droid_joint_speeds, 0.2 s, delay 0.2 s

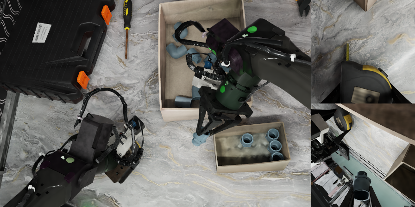R joints 38 115 97 -78 -44 17, 214 11 151, -49 50 -71, 14 -76 -63, 22. L joints -21 60 19 -24 7 21, 189 208 24, 34 -26 -90, -68 -73 -4, 68. Camera -1 -5 868, 35 16 -92, 6 -99 -15

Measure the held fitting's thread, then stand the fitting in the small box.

[0.00, 0.00, 0.00, 0.00, 0.00, 0.00, 0.88, -1.19, -0.10, 0.01, 0.03, -1.05, 0.66, 0.50]
